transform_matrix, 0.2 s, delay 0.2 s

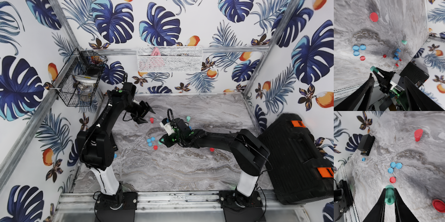R 291 80 102, 27 70 -66, 63 -64 -43, 17. L 374 143 216, 14 -58 -80, 50 -66 56, 65. Camera -130 45 881, 63 0 -77, -1 -100 -2
right matrix: 0.726 0.633 0.267 0.291 0.302 -0.644 0.703 0.080 0.617 -0.430 -0.659 0.102; gripper: 0.017
left matrix: 0.854 0.500 0.144 0.374 0.483 -0.659 -0.577 0.143 -0.193 0.562 -0.804 0.216; gripper: 0.065

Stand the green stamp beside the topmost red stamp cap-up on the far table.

right matrix: 0.774 0.521 0.360 0.315 -0.073 -0.492 0.868 0.040 0.630 -0.697 -0.343 0.166; gripper: 0.009
left matrix: 0.707 0.706 0.036 0.383 0.462 -0.424 -0.779 0.068 -0.535 0.568 -0.626 0.225; gripper: 0.066
